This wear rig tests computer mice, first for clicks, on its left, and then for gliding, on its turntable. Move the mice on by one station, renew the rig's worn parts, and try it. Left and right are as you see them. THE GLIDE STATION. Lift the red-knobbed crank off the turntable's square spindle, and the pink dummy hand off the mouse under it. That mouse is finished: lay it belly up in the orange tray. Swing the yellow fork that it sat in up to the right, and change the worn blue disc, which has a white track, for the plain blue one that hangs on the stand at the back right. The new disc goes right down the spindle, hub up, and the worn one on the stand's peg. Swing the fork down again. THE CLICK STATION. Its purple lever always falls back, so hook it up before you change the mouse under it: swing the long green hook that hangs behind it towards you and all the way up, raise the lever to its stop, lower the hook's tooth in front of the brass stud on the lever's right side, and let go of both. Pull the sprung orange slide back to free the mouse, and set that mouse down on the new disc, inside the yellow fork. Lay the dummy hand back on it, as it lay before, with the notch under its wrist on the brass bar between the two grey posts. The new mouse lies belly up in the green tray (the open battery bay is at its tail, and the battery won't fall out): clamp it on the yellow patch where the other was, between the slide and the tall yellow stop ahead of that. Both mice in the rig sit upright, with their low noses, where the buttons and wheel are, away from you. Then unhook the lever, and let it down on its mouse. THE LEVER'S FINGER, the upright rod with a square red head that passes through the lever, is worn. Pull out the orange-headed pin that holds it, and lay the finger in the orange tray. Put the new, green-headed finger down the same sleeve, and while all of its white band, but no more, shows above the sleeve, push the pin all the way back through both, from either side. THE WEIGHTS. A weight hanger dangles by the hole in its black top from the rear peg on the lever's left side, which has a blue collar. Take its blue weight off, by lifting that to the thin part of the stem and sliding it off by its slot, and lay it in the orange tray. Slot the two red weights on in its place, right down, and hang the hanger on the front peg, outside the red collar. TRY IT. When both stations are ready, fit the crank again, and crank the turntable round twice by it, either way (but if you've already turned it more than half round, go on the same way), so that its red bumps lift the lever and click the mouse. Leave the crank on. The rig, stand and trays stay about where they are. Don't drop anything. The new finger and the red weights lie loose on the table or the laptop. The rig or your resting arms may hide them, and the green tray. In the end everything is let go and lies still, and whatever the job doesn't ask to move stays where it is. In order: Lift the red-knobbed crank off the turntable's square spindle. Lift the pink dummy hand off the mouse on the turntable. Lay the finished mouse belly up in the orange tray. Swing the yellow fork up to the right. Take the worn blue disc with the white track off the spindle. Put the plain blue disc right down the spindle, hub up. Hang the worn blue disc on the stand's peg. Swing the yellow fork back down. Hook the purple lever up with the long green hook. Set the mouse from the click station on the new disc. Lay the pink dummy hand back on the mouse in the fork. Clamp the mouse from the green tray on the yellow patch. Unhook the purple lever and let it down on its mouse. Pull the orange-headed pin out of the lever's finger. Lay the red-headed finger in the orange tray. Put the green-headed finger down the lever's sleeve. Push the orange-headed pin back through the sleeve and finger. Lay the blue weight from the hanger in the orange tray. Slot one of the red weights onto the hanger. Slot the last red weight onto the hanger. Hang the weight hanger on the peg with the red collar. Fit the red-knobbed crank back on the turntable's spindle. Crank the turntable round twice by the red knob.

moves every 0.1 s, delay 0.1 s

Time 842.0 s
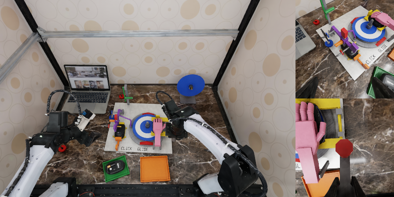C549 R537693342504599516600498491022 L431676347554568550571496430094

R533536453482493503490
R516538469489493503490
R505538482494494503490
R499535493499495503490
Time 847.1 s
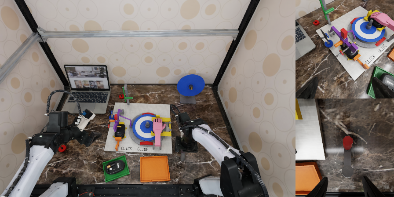C549 R546706331500600501600500498059 L431676347554568550571496429094

R470475517506502498500
R480484514504504498500
R480485517506505497500
R478483520508505497500
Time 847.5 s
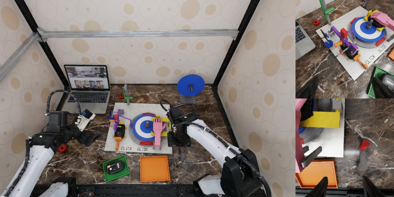C549 R537699334498600505600502499059 L431676347554568550571496429094

R470478526510504497500
R477482523509504498500
R479482524509505498500
R477482524510505497500
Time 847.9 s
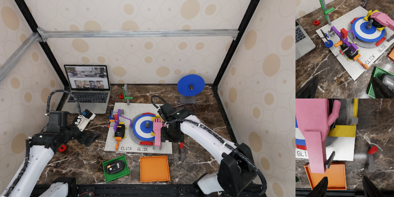C549 R529693339499599511600501500059 L431676347554568550571496429094

R469478528511504497500
R476483523510504498500
R478489523510504498500
R478493524510505497500
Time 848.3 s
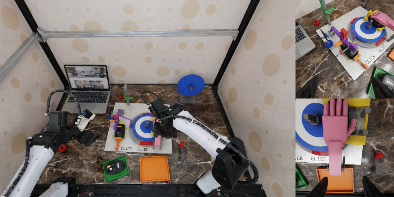C549 R520688344500598518600500500059 L431676347554568550571496429094

R479508523509504498500
R485519520508504499500
R494520515507504499500
R497522512506503499500
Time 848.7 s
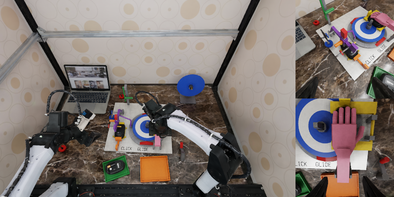C549 R516691347501598522600499499059 L431676347554568550571496429094

R495521512506503499500
R495521511505502500500
R495516511505502500500
R495514511505502500500
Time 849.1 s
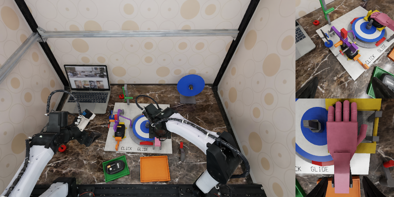C549 R516697348502597523600498498059 L431676347554568550571496429094

R496512511504502500500
R497513510504502499500
R497513509503502499500
R498513509503502499500
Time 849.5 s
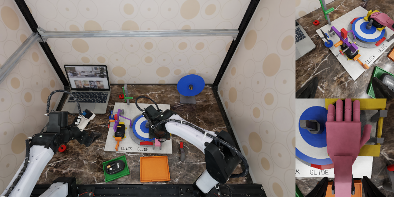C549 R515700348501597524600499498059 L431676347554568550571496429094

R498513508504502499500
R498510508504502499500
R498507508503502499500
R498504509504502499500
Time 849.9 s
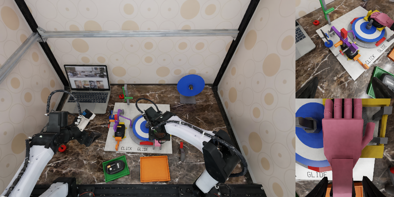C549 R515703348501597524600499498059 L431676347554568550571496429094

R498504509503502499500
R498503508503502499500
R499503508503502498500
R499503508503502498500
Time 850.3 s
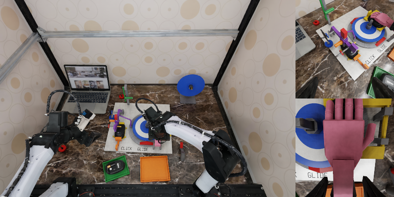C549 R515703349501597524600499498059 L431676347554568550571496429094

R499503508503502499500
R499503508503502499500
R499502508503502499500
R499502507503502499500
R499502507503502499500
R499502507503502499500
R499502508503502499500
R499502507503502499500
R499502507503502499500
R499502506503502498500
R499502506503502498500
R499503506502501499500
